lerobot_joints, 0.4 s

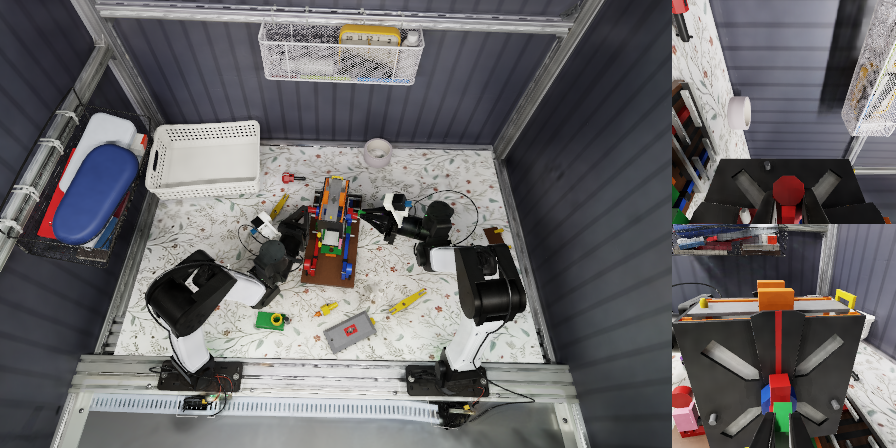R joints 7 107 43 63 -67 -3, 378 -97 171, 28 96 0, 96 -28 2, 10. L joints -39 106 33 73 -20 -88, 390 64 152, 95 -31 1, -1 0 100, 17. Camera -100 -15 981, 48 -1 -88, 2 -100 2
{"right_j1.pos": 7.2, "right_j2.pos": 107.1, "right_j3.pos": 43.2, "right_j4.pos": 62.8, "right_j5.pos": -66.6, "right_j6.pos": -2.7, "right_grip.pos": 11, "left_j1.pos": -39.2, "left_j2.pos": 106.2, "left_j3.pos": 33.3, "left_j4.pos": 73.4, "left_j5.pos": -20.3, "left_j6.pos": -88.4, "left_grip.pos": 18}

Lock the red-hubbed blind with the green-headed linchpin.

{"right_j1.pos": 7.0, "right_j2.pos": 108.2, "right_j3.pos": 43.3, "right_j4.pos": 63.1, "right_j5.pos": -67.3, "right_j6.pos": -2.3, "right_grip.pos": 0, "left_j1.pos": -39.2, "left_j2.pos": 106.2, "left_j3.pos": 33.3, "left_j4.pos": 73.3, "left_j5.pos": -20.3, "left_j6.pos": -88.4, "left_grip.pos": 0}
